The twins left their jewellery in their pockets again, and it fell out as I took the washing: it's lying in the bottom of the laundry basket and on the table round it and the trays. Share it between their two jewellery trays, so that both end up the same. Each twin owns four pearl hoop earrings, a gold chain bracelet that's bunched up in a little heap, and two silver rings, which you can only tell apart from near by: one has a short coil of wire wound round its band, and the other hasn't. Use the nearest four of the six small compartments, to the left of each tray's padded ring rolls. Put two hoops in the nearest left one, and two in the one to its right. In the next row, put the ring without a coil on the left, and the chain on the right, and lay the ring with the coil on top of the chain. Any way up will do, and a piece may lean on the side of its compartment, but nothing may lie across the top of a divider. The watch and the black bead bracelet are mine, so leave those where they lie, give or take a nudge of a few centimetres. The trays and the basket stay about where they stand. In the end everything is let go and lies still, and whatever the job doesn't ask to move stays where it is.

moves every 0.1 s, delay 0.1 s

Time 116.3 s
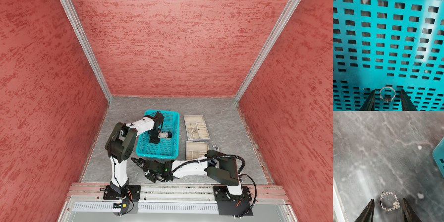C550 R473722311446581523543502590042 L485723360507600500501500400037

R502500500 L499513497496500502495
R502500500 L498513497496500502495
R502501500500500498500 L498514496496500502490
R502502500 L497515495495500502490
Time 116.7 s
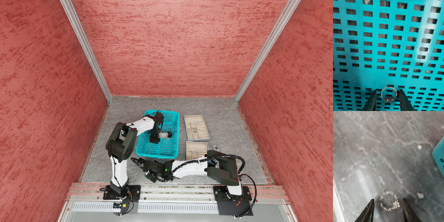C550 R473722312447581523543502590042 L485723361506600500501499400031

R502504500500500498500 L499501498498500500490
R501507500499500498500 L500486501501500499493
R501510500 L501472503504500498495
R501509500 L501472503504500498500
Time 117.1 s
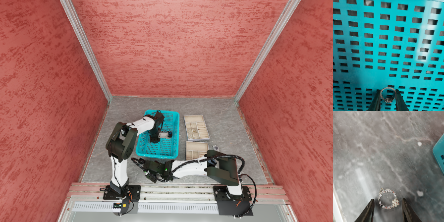C550 R474723311448582523543501590042 L485723360506600499501499400022

R502511500499500497500 L496463497505501493500
R503516499499500496500 L490456491505503489506
R503516499499500496500 L491463491504503490500
R503516499499500496495 L487463488504503489500
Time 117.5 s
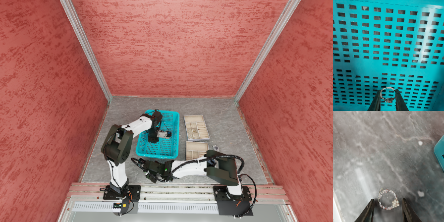C550 R473723311448582523543502590042 L483716358511599500499500400022

R505517499499500495495 L487465485504503488500
R505517499499500495490 L485465481504503488500
R507518499499500494490 L484459481506503485500
R507518499499500494490 L484459480506504483500
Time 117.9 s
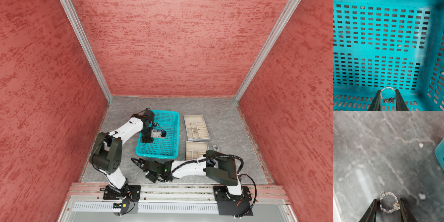C550 R473723312447582523543502590032 L478707353521598502498502400022

R509519499499500493493 L482461477506505483500
R503496500500500497494 L479459470506506480500
R498472501501500501495 L477456463507507477500
R509459498501497500495 L479456456508508474500
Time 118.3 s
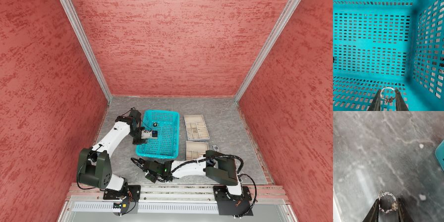C550 R473723312447582523543502590028 L469696346537593507498508400022

R519445495501494500505 L485457452509510472500
R525437496502493502500 L499465452508511475500
R529442497501492503500 L510471455507511478500
R534455497500492500500 L517474457507511480500
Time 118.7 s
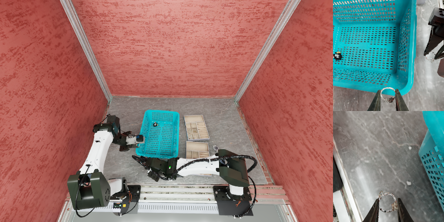C550 R478710311447582523541500591028 L462686334557581512498516401022

R527475496499493498500 L515479469506507485500
R527476496499493498500 L519481471505505487500
R529473497499492499500 L526483469503504487500
R534466499500491500500 L530483465502503487500
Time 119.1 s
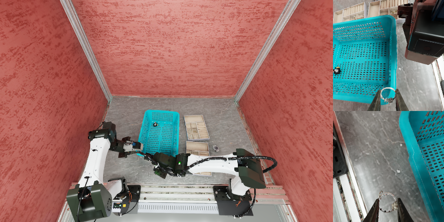C550 R487702312448583521537499593028 L466681325568572511493521402022

R525467499500492501500 L524485472501501489500
R525471503500492501500 L527489478500499492500
R528478507499491500500 L532494481499498495500
R535478513499490500500 L538497482500497497500
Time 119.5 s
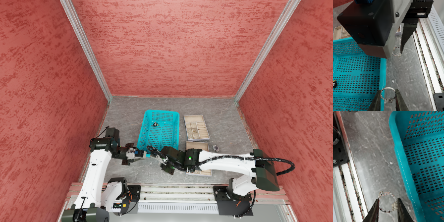C550 R495694314447583520533499594028 L474679315574567508489524404022

R527480507500491501500 L525495493502493498500
R525484507500489501500 L525499508500488501500
R526490510499488501500 L530504517499486505500
R532493516499487500500 L540508515500488506500
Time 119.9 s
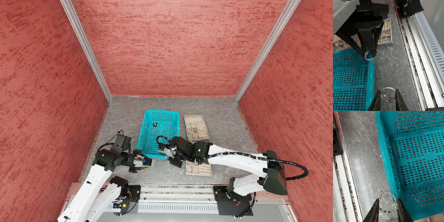C550 R505689321447583518529498596028 L484680306574567503484523404022

R525491512499490501500 L530502520502486504500
R521491508500487502500 L532499528504483504500
R522492508500486503500 L536495530505483504500
R527494514500486503500 L546493526505486505500
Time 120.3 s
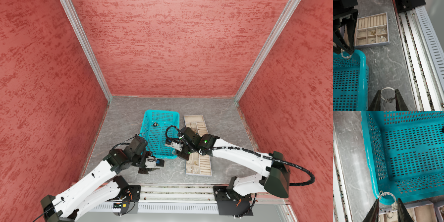C550 R514690329449585515524498597028 L494686306565576502484516403022

R522494511500488503500 L539485527507487501500
R518496511500487503500 L540484528508487501500
R516499513500486503500 L541487526507488502500
R518503519500486503500 L548491524505489505500
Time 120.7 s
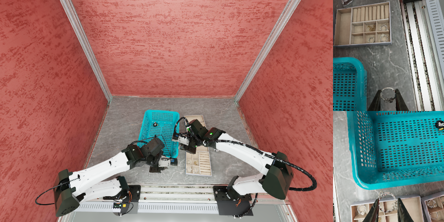C550 R523690337449585512519497598028 L505691309554584503487512402022

R513503516500488503500 L539492521504490503500
R511504516500487503500 L538494521504490503500
R512502518501486504500 L538495521504490504500
R515504522501486504500 L545499520503491507500
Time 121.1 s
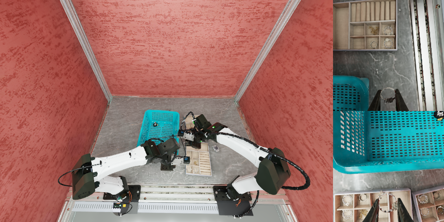C550 R531695344450586508513498599028 L516694312543590504491509401022

R511501518501489504500 L535499517502492505500
R510502517501488504500 L531501516502492506500
R511503519501488504500 L531502516501492508500
R514506524501488504500 L539506517500493510500
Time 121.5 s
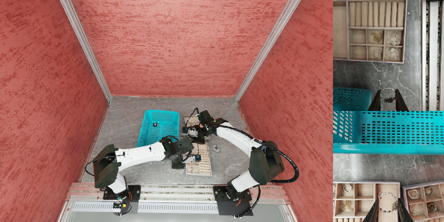C550 R539700352451587505507498600028 L527698315532595504494507400022

R512504519501490504500 L531506514501494508500
R511504518501489504500 L526509513500494509500
R512504519501489505500 L526509512500494511500
R514506523500490505500 L533512514500494511500
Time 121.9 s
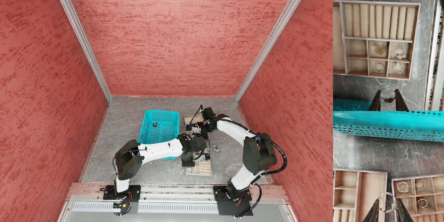C550 R546705360452587502501498600028 L537704318520598502497503400022

R513505519500492505500 L525512511500494510500
R508505513500492504500 L515511509501495509500
R503505508500492505500 L508507508501495508500
R501505507499494505500 L510504509502496506500
